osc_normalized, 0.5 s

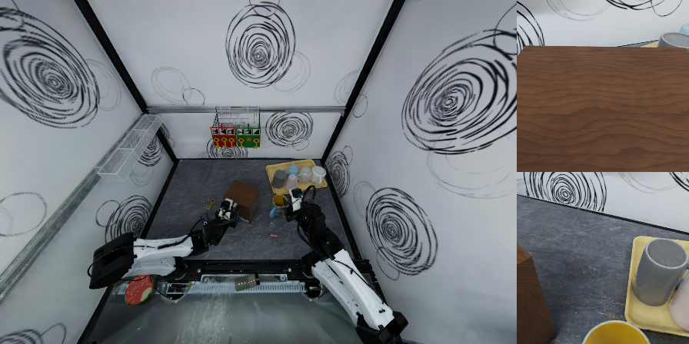R 241 -198 260, 88 36 -31, 38 -93 0, 30. L 247 53 187, 91 -38 -18, -39 -92 0, 36. Camera -121 -57 892, 64 -1 -77, -1 -100 1

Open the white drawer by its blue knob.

[0.000, 0.000, 0.000, 0.000, 0.000, 0.000, 0.37, -0.127, 0.050, 0.006, 0.019, 0.004, -0.001, 0.24]
